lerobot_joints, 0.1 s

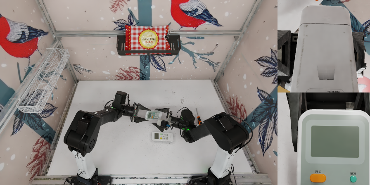R joints 25 107 31 67 -42 -52, 329 -33 120, 39 91 -11, 67 -20 71, 85. L joints -21 106 58 10 70 -97, 321 15 153, -8 -97 -22, 68 -22 70, 55. Camera -126 70 885, 64 -1 -77, -1 -100 0
{"right_j1.pos": 24.7, "right_j2.pos": 107.5, "right_j3.pos": 31.3, "right_j4.pos": 67.0, "right_j5.pos": -42.2, "right_j6.pos": -52.2, "right_grip.pos": 91, "left_j1.pos": -20.6, "left_j2.pos": 105.7, "left_j3.pos": 57.6, "left_j4.pos": 9.5, "left_j5.pos": 70.1, "left_j6.pos": -97.3, "left_grip.pos": 60}

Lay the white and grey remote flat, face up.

{"right_j1.pos": 24.6, "right_j2.pos": 107.9, "right_j3.pos": 31.6, "right_j4.pos": 67.1, "right_j5.pos": -40.7, "right_j6.pos": -51.0, "right_grip.pos": 90, "left_j1.pos": -20.6, "left_j2.pos": 105.7, "left_j3.pos": 57.6, "left_j4.pos": 9.5, "left_j5.pos": 70.1, "left_j6.pos": -97.3, "left_grip.pos": 45}
